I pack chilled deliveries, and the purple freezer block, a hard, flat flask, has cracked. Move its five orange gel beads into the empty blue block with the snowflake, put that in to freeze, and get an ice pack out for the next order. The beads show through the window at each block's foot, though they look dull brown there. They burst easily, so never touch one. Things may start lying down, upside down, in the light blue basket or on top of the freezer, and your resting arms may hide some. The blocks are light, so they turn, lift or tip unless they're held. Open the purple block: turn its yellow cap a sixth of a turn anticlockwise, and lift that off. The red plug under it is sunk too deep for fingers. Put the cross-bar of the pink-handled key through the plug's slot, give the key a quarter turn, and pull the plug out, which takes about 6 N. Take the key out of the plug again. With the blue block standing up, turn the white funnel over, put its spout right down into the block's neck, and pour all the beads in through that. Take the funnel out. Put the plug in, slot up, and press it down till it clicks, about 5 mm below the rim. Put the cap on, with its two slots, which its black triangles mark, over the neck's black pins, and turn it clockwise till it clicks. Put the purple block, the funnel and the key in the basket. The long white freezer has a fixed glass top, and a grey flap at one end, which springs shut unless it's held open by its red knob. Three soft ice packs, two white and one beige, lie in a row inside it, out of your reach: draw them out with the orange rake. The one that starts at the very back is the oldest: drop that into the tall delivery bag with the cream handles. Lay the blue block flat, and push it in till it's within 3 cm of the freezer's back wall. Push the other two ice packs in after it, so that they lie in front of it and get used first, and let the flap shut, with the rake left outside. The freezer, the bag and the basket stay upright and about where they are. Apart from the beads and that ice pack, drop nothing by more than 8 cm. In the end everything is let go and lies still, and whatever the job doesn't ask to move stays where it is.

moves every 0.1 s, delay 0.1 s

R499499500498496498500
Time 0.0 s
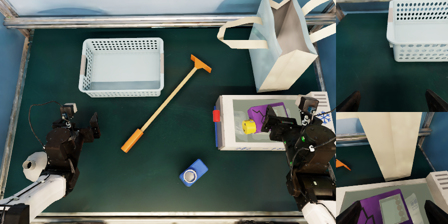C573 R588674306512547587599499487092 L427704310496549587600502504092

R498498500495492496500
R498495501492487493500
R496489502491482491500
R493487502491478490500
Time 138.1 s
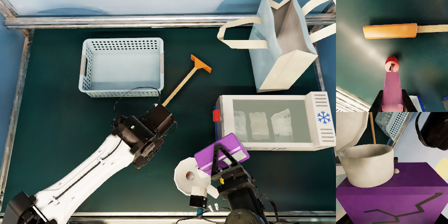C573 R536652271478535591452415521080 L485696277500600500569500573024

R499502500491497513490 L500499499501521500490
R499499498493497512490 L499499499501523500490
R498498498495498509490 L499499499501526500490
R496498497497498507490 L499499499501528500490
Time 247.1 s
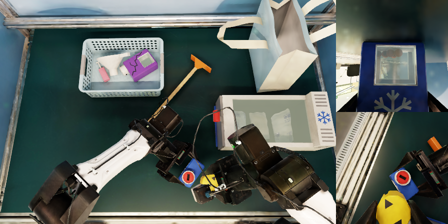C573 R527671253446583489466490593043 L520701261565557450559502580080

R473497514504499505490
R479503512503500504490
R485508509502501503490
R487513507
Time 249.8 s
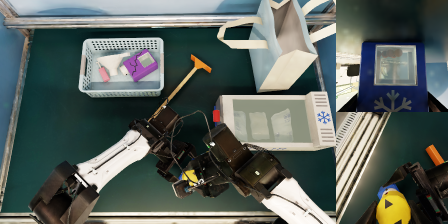C573 R517680256444582489463486592043 L520701261565557450559502580080

R499502498
hold
hold
hold
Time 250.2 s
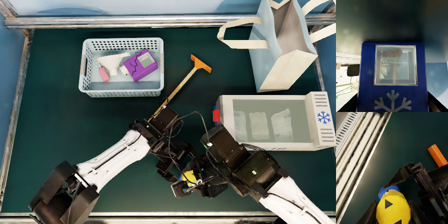C573 R516680256445583489462487592043 L520701261565557450559502580080

hold
R500500500
R499501501
R499503501
R499505501
R499504501497499496490
R499504501494499491490
R498505501493498490490
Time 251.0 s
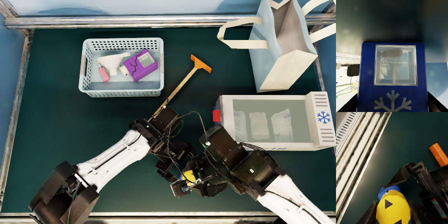C573 R516682256447584487462490592043 L520701261565557450559502580080

R500504501493498490490
R500502500496499494490
R500502500498499497490
R500503501
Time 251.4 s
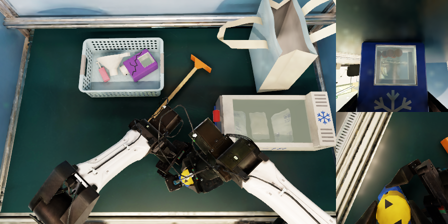C573 R515685256456587480460501592043 L520701261565557450559502580080

R499504502
R498507502
R499508501
R499509501
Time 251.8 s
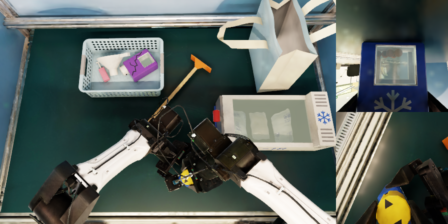C573 R515686256456588479460502592043 L520701261565557450559502580080

R499510501
R499510501
R499512501
R500500500
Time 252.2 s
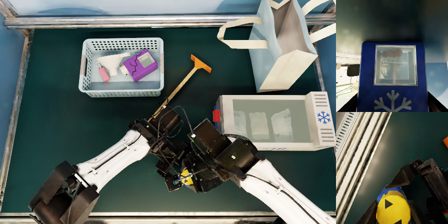C573 R515686256456587480460501592043 L520701261565557450559502580080

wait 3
R499499501501502501490
R499497502502503502490
R499497502502509502490
R499498502502514502490
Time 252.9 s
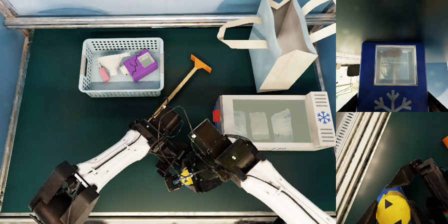C573 R515686256456587480462501592043 L520701261565557450559502580080

R499498503502518502490
R498498503502521501490
R498498503501523501490
R498498503501524501490
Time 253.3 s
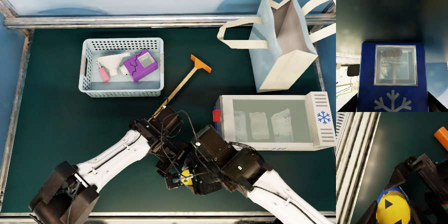C573 R515686257453587489477499597043 L520701261565557450559502580080

R499498504500524502490
R499498503499524502490
R498498504499525502490
R499498504499525502490
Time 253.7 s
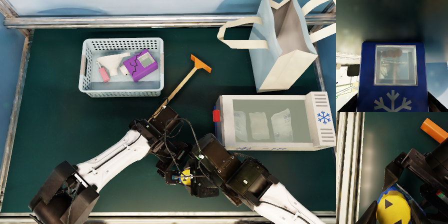C573 R515686257451587500498499600043 L520701261565557450559502580080

R499498504499525502490
R499498504500525502490
R499498504500525502490
R499498504500526503490
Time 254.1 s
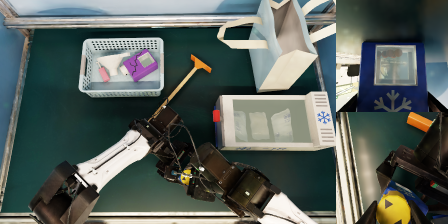C573 R515686257453588511520499598043 L520701261565557450560501580080

R499498505500525503490
R500498505500525503490
R500498505500522502490
R501498504500519502490
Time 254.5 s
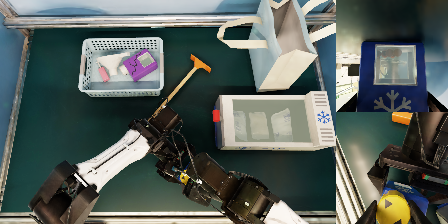C573 R515686257457588520541499591043 L520701261565557450560501580080

R501498504501516502490
R501499504501515502490
R501499504501514502490
R501499504501513502490
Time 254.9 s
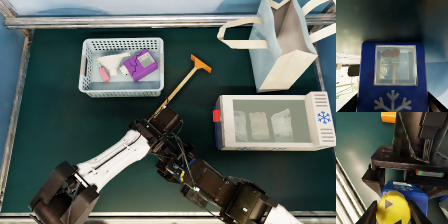C573 R515686258460588526553499585043 L520701261565557450560501580080

R500499503501513501490
R500499503501513501490
R500498503501513500490
R500497504500512500490
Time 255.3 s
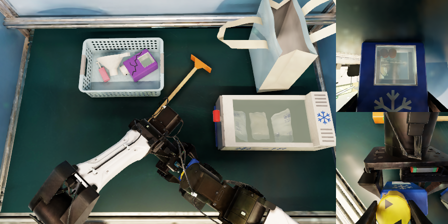C573 R515686258463588530562499578043 L520701261565557450560501580080

R500500503500512500490
R500504503499512501490
R500504504499511502490
R500500500500500500490
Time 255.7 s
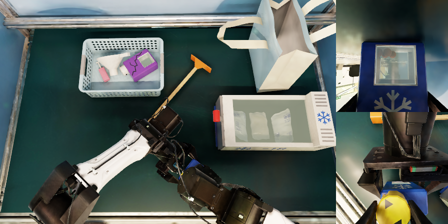C573 R515686257465588532564497577043 L520701261565557450561500579080

L500500501498498501490
L500501501498498501490
L500501501498498501490
L500501501498498501490
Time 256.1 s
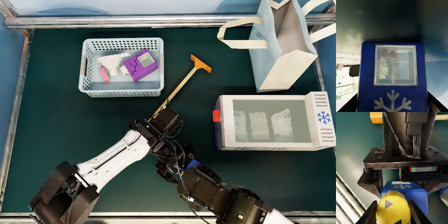C573 R515686257465588532564497577043 L520701260565557450561500579080

R500500501500501500524 L500501501498498502490
R500500501500501500524 L500501501498498502490
R500500501500501500521 L500501501498498502490
hold
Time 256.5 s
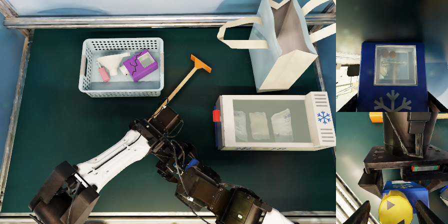C573 R515687257466588532564497576065 L520701261565557450559502581080

R500498501
R499498501
R499498501
R499498501
R502487498501500501500
R506475495502500502500
R511463494503501501500
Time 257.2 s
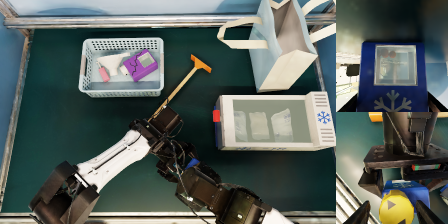C573 R516687257466589532565497576065 L520701261566557451559502581080

R515455495504503501500
R516464506508508495488 L500500500500501499514
R518477516510512488488 L500500500500500500513
R519487525513516483493 L498496503501500499512
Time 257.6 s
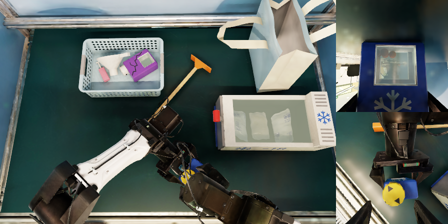C573 R517674256465586537567495574057 L520702261565557450560502580086

R520490532515519482500 L497486506
R521490534517520482500 L495480508501500497500
R521488536519520483500 L493477510500500497500
R521490537520520483500 L491478510
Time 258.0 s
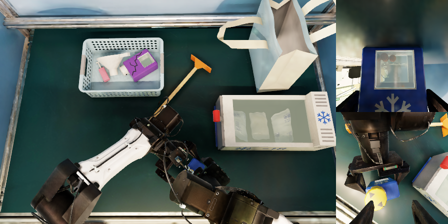C573 R521672264486585551575476562054 L519702262564558450561500579092

R522492537520520483500 L490479507
R522494538521521484500 L489480504
R522495539521521484500 L489480504497499499500
R521497539522521484500 L485477508
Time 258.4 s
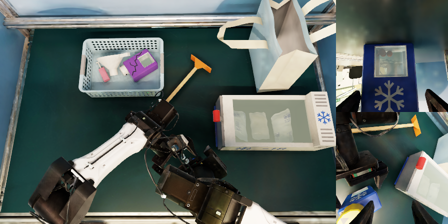C573 R524672274509576564578455543054 L516699265564559451561499579092

R521499539522521484500 L481475511499499499500
R521503538522520484500 L472475515505501500464
R521505537522520484500 L465477516510503502464
R521507535519516486500 L457480513514505503480
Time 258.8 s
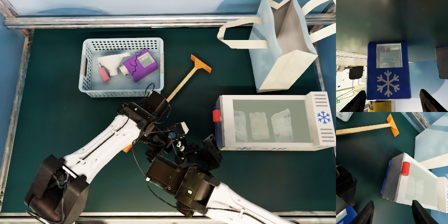C573 R528677284532562571576438520054 L510696270564560453561497579066

R519508533516511489500 L454480511518507503500
R515502524513507493500 L464479505515506501500
R511499517510503495500 L464479502515507502500
R509501512507501496500 L460482500515508503500
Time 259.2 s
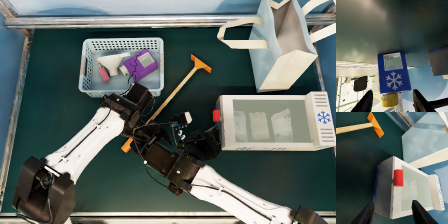C573 R532681292545551573573431504054 L499695276560569460565487575056

R508502509505501495500 L464485498512507503500
R508500507504500495500 L461483503515507503500
R507496506503501495500 L460481506517508502500
R507497505503501494500 L468482504514506501500
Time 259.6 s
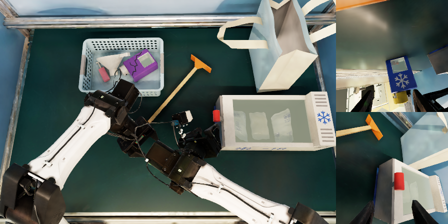C573 R532682294544549575573432502054 L489693279555577466571479567056

R508496504502501494500 L466482507517507501500
R508496504502501494500 L465484509520509501500
R507497503502500495500 L466487510522512501500
R505499502501500496500 L469488510523515500500
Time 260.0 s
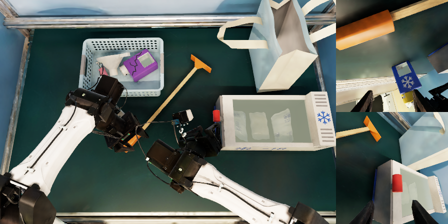C573 R533681294546547575572431500054 L478691284551583476576470557056

R503501500500500497500 L478491506523518501500
L483493503523520501500
L485493501522521502500
L485492501522521503500
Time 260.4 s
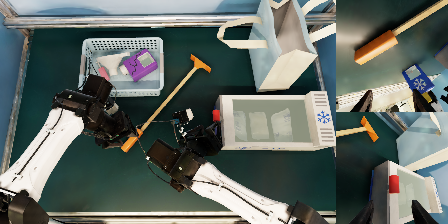C573 R534681295547545576570429499054 L471692286545588483585463537056

L485492502522521505500
L486492501522521506500
L488492501522521507500
L490492501522520508500
